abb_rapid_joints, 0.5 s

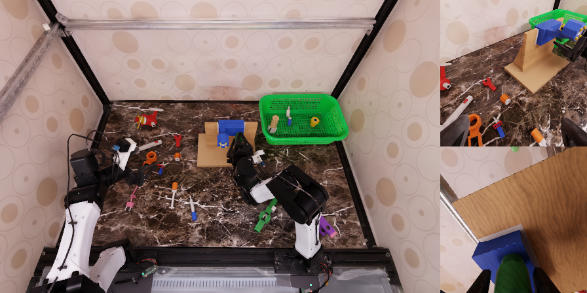R joints 46 113 42 74 37 112, 425 -85 150, 100 4 2, 0 40 -91, 41. L joints 14 55 40 -20 51 28, 295 246 222, 70 -62 -36, -66 -75 1, 90. Camera -89 -15 912, 53 0 -85, 0 -100 0
T_ROB_R: MoveAbsJ [45.7,113.1,41.6,74.1,37.2,112.2], vmax, fine, tool0;
T_ROB_R: g_MoveTo 40.9;
T_ROB_L: MoveAbsJ [13.8,55.5,39.6,-19.9,50.6,28.2], vmax, fine, tool0;
T_ROB_L: g_MoveTo 90.2;

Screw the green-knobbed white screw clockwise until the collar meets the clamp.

T_ROB_R: MoveAbsJ [46.3,113.3,41.3,74.7,39.7,58.2], vmax, fine, tool0;
T_ROB_R: g_MoveTo 41.6;
T_ROB_L: g_MoveTo 89.5;
